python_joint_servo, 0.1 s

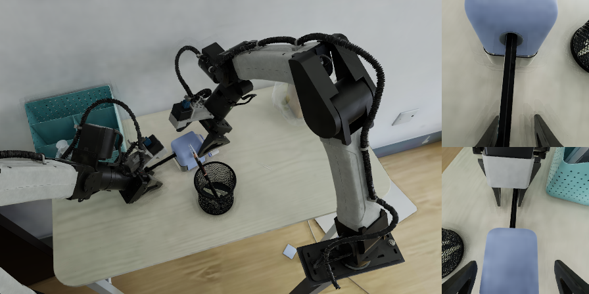R joints 24 123 88 -52 -46 -87, 325 -33 71, -25 68 -69, 93 37 2, 85. L joints -29 98 39 2 26 29, 272 72 20, 20 -62 -76, -92 -38 7, 35. Camera -122 2 740, 52 -13 -84, -23 -97 0
right.servo_j([0.415, 2.144, 1.536, -0.904, -0.807, -1.517])
right.gripper.move(0.085)
left.servo_j([-0.511, 1.711, 0.676, 0.030, 0.462, 0.514])
left.gripper.move(0.035)

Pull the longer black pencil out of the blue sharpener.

right.servo_j([0.420, 2.159, 1.515, -0.886, -0.801, -1.498])
left.servo_j([-0.506, 1.648, 0.674, 0.064, 0.486, 0.515])
left.gripper.move(0.034)
